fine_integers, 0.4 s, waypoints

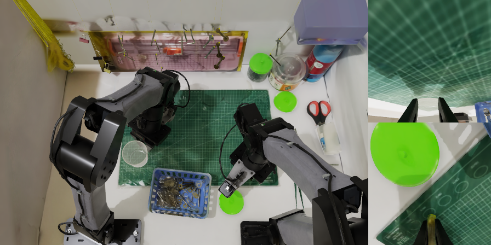R 164 -149 23, -12 6 -99, 67 74 -4, 10. L 238 129 22, -32 20 -92, -56 -83 1, 28. Camera -7 -6 861, 35 3 -94, 2 -100 -3
16447,-14935,2308,-10941,-28054,-194,1048,23793,12854,2223,-28553,8713,5700,2768

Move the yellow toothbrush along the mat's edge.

16803,-14761,4436,-11122,-28216,-550,0,19737,15299,2866,-29180,7274,5614,2816
